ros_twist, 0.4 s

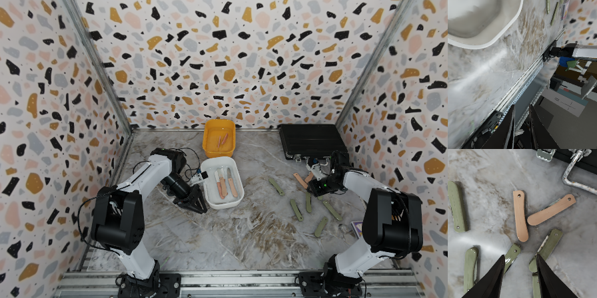R 347 -337 51, 35 14 -93, 35 -94 -1, 48. L 202 133 158, -39 -64 -66, -23 -62 75, 22. Camera -126 67 871, 65 -1 -76, -1 -100 1

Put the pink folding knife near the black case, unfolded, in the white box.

right_twist: {linear: {x: 0.000, y: 0.003, z: 0.001}, angular: {x: -0.01, y: 0.00, z: 0.00}}
right_gripper: {position: 0.049}
left_twist: {linear: {x: 0.000, y: 0.000, z: 0.000}, angular: {x: 0.00, y: 0.00, z: 0.00}}
left_gripper: {position: 0.022}
